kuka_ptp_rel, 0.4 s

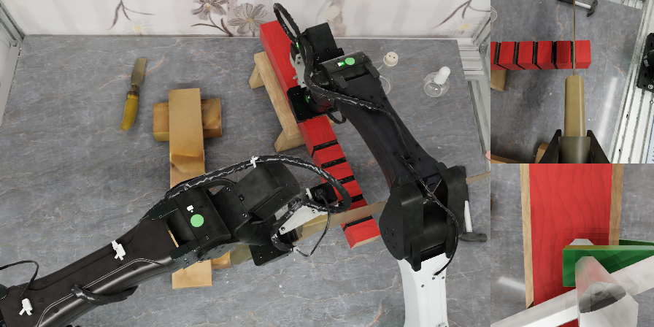R joints 21 130 122 -62 0 2, 487 -117 124, 32 11 -94, 34 -94 0, 50. L joints -60 93 90 -51 8 11, 199 -67 235, 17 -55 -82, -95 -31 1, 25. Camera -1 -1 958, 40 1 -92, 1 -100 -1

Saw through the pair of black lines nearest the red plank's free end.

R: PTP_REL {A1 0.08, A2 0.09, A3 0.32, A4 -0.23, A5 0.02, A6 0.08}
R: GRIP(8.6)
L: PTP_REL {A1 0.03, A2 0.00, A3 -0.06, A4 0.01, A5 0.02, A6 0.01}
L: GRIP(0.0)
